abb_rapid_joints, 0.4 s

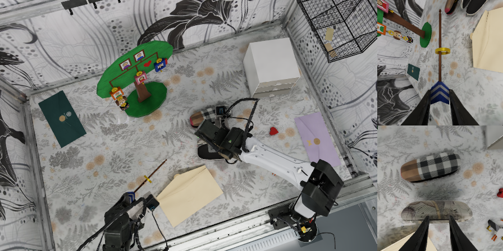R joints 38 102 78 -54 18 50, 320 -117 103, 35 -13 -93, -24 -97 4, 37. L joints -24 38 43 -51 -4 50, 205 232 191, 67 -19 -71, -72 -38 -58, 31. Camera 116 69 1112, 27 -9 -96, -31 -95 0
T_ROB_R: MoveAbsJ [38.4,101.8,77.7,-54.0,18.1,49.7], vmax, fine, tool0;
T_ROB_R: g_MoveTo 36.9;
T_ROB_L: MoveAbsJ [-23.8,38.1,43.2,-51.1,-3.7,49.6], vmax, fine, tool0;
T_ROB_L: g_MoveTo 31.3;

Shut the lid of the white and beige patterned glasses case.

T_ROB_R: MoveAbsJ [37.9,102.1,77.2,-52.2,17.0,48.9], vmax, fine, tool0;
T_ROB_R: g_MoveTo 35.7;
T_ROB_L: g_MoveTo 0.0;
